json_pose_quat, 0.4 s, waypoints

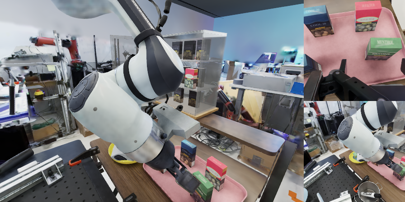R 493 -169 111, 63 -12 -77, -18 -98 0, 86. Camera 230 -364 427, 58 75 -32, 79 -61 0
{"arm": {"position": [0.493, -0.169, 0.111], "rotation": [0.033, 0.936, -0.086, 0.340], "gripper": 0.086}}

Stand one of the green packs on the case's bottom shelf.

{"arm": {"position": [0.488, -0.195, 0.088], "rotation": [0.041, 0.924, -0.094, 0.368], "gripper": 0.087}}
